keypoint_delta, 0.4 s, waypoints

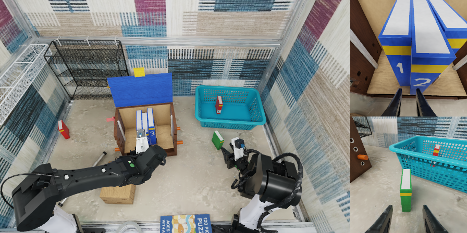R 242 798 464, -38 21 90, 92 0 39, 43. L -132 731 433, -13 47 87, 99 2 14, 20. Camera 876, 0 78 63, 100 0 0

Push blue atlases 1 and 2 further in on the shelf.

R500500500496500498504500502 L499500529507499501498500500
